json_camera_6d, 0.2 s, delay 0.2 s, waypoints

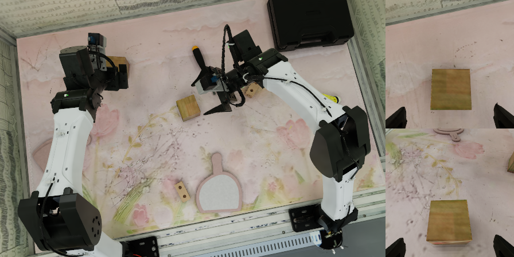R 26 -89 764, -80 39 45, -37 -92 15, 91. L -246 -177 762, 4 -51 86, 100 6 -1, 91. Camera 832, 0 -15 -99
{"right": {"position": [0.026, -0.089, 0.764], "rotation": [-0.470, 0.048, -0.881, -0.370, -0.917, 0.147], "gripper": 0.091}, "left": {"position": [-0.246, -0.177, 0.762], "rotation": [0.043, -0.858, -0.511, 0.998, 0.056, -0.010], "gripper": 0.091}}

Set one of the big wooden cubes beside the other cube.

{"right": {"position": [0.026, -0.089, 0.764], "rotation": [-0.474, 0.045, -0.879, -0.360, -0.921, 0.147], "gripper": 0.091}, "left": {"position": [-0.246, -0.191, 0.787], "rotation": [0.040, -0.858, -0.513, 0.999, 0.052, -0.009], "gripper": 0.091}}
